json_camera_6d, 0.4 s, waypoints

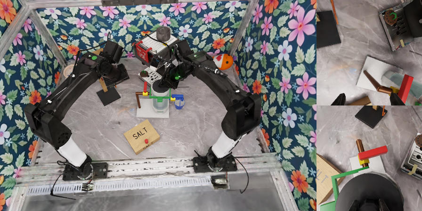R 15 -102 808, -61 27 75, 30 -79 53, 20. L -173 -122 819, 12 7 99, 91 -42 -8, 51. Camera 875, -1 -53 -85
{"right": {"position": [0.015, -0.102, 0.808], "rotation": [-0.735, -0.550, -0.397, 0.304, -0.790, 0.532], "gripper": 0.020}, "left": {"position": [-0.173, -0.122, 0.819], "rotation": [-0.407, -0.907, 0.111, 0.906, -0.416, -0.076], "gripper": 0.051}}

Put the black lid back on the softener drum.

{"right": {"position": [0.012, -0.113, 0.801], "rotation": [-0.716, -0.539, -0.444, 0.303, -0.812, 0.499], "gripper": 0.006}, "left": {"position": [-0.159, -0.103, 0.815], "rotation": [-0.335, -0.859, 0.387, 0.888, -0.425, -0.175], "gripper": 0.052}}
